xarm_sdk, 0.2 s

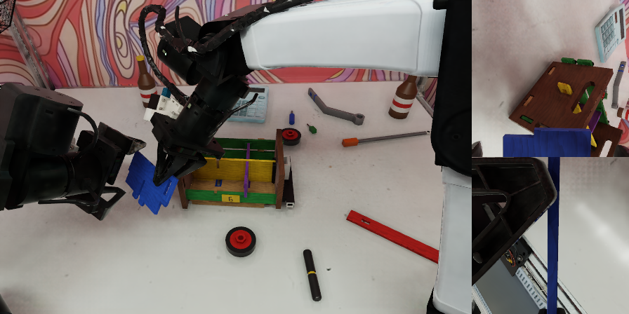R 196 88 156, -28 58 -77, 44 -63 -64, 5. L 235 155 140, 71 -31 -63, 48 -43 76, 87. Camera -127 -34 495, 74 2 -68, 0 -100 -3
right.set_servo_cartesian([195.8, 88.4, 155.8, -140.3, -4.5, 30.8])
right.set_gripper_position(42)
left.set_servo_cartesian([235.0, 154.8, 140.1, 129.4, -9.2, 58.8])
left.set_gripper_position(773)

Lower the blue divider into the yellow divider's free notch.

right.set_gripper_position(0)
left.set_servo_cartesian([213.8, 163.5, 160.4, 128.9, -10.1, 57.7])
left.set_gripper_position(784)
